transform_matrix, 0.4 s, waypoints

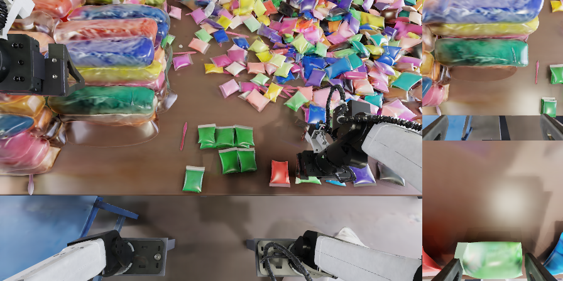R 203 -276 18, -1 0 -100, -4 -100 0, 63. L 273 264 309, 47 2 -88, 0 -100 -2, 94. Camera 53 -1 552, 43 0 -90, 0 -100 0
right matrix: 0.999 -0.038 -0.014 0.203 -0.038 -0.999 0.004 -0.276 -0.014 -0.004 -1.000 0.018; gripper: 0.063
left matrix: 0.881 0.003 0.473 0.273 -0.007 -1.000 0.020 0.264 0.473 -0.021 -0.881 0.309; gripper: 0.094

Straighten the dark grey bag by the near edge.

right matrix: 0.994 -0.047 -0.102 0.203 -0.044 -0.998 0.033 -0.280 -0.104 -0.028 -0.994 0.075; gripper: 0.064
left matrix: 0.881 0.004 0.473 0.273 -0.007 -1.000 0.020 0.264 0.473 -0.021 -0.881 0.309
